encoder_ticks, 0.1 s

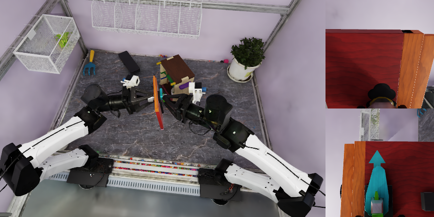R joints 52 50 51 -10 -13 83, 180 -25 356, 44 89 -14, 2 -17 -99, 30. L joints -32 54 34 30 47 -98, 190 38 349, 17 -98 13, -1 13 99, 28. Camera -160 -30 888, 50 3 -87, 10 -100 2
2640,2614,2630,1933,1904,2988,30,1680,2659,2439,2391,2578,935,28

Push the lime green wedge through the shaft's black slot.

2648,2594,2621,1922,1914,2988,30,1676,2659,2431,2408,2571,937,0
